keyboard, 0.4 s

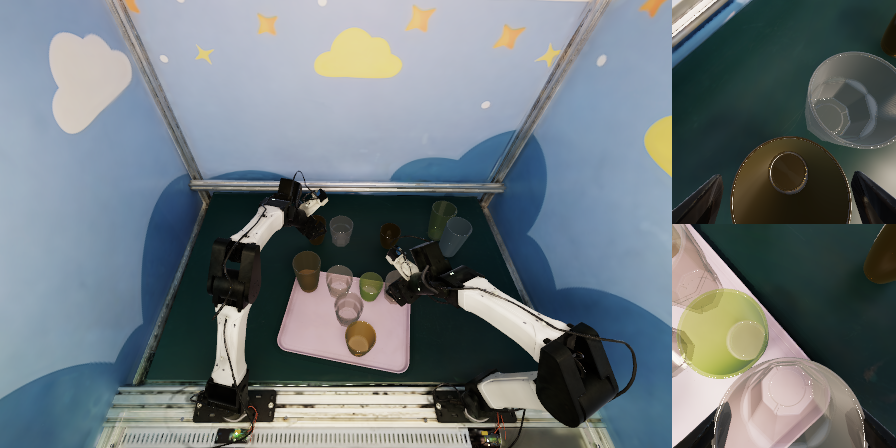R 203 777 412, -32 85 42, 78 -1 63, 83. L -59 781 648, 49 76 42, 64 1 -77, 94. Camera 879, 1 77 64, 100 -2 0

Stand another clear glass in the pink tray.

R> f1 x13 L> x1
